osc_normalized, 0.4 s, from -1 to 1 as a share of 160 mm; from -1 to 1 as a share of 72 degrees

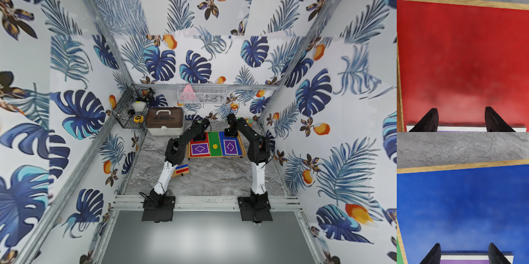R 478 -202 97, 22 0 -97, -2 -100 0, 51. L 441 56 91, 22 5 -97, 15 -99 -2, 51. Camera -122 62 899, 63 0 -78, 0 -100 1

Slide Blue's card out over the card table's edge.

[-0.025, 0.003, -0.070, 0.001, -0.001, 0.001, -0.09, -0.019, 0.002, -0.061, 0.004, -0.001, 0.000, -0.09]
